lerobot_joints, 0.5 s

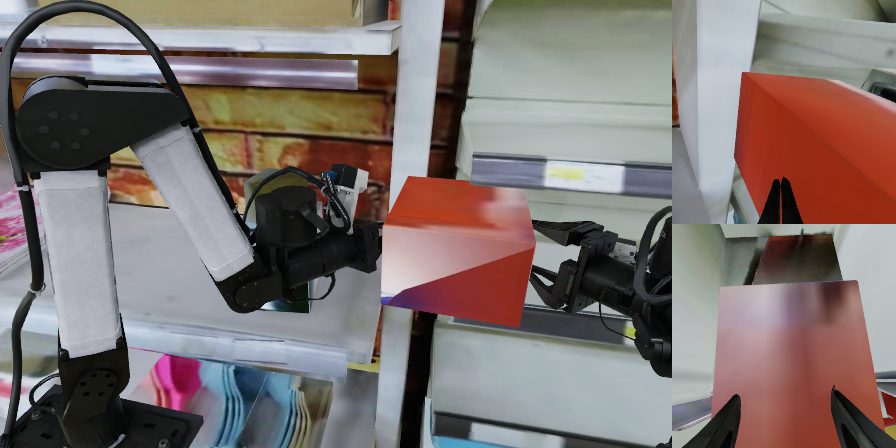R joints -1 76 9 64 -46 90, 301 -194 114, 70 71 -3, -4 0 -100, 63. L joints -47 98 27 70 -6 -16, 312 7 111, 77 -64 -1, -62 -74 26, 0. Camera -269 -45 413, 87 21 -45, 23 -97 0
{"right_j1.pos": -1.3, "right_j2.pos": 76.5, "right_j3.pos": 9.4, "right_j4.pos": 63.7, "right_j5.pos": -46.4, "right_j6.pos": 89.6, "right_grip.pos": 68, "left_j1.pos": -46.8, "left_j2.pos": 98.0, "left_j3.pos": 26.6, "left_j4.pos": 70.0, "left_j5.pos": -6.5, "left_j6.pos": -15.5, "left_grip.pos": 0}

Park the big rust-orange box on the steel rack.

{"right_j1.pos": -16.3, "right_j2.pos": 87.7, "right_j3.pos": 19.7, "right_j4.pos": 64.6, "right_j5.pos": -71.0, "right_j6.pos": 86.7, "right_grip.pos": 67, "left_j1.pos": -50.5, "left_j2.pos": 109.4, "left_j3.pos": 45.8, "left_j4.pos": 64.2, "left_j5.pos": 4.5, "left_j6.pos": -16.7, "left_grip.pos": 0}
